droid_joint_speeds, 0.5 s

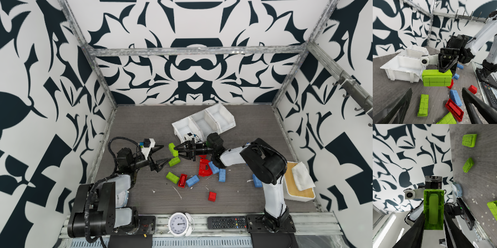R joints 39 120 56 62 -54 104, 290 108 166, -6 100 0, -26 -2 -96, 31. L joints 3 77 17 45 67 0, 280 165 168, 43 -90 -11, -86 -44 25, 92. Camera -97 63 884, 61 0 -79, -1 -100 -1

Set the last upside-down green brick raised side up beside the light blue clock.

[0.00, 0.00, 0.00, -0.01, -0.01, 0.00, 0.78, -0.20, 0.14, 0.02, 0.24, -0.20, -0.11, 0.00]
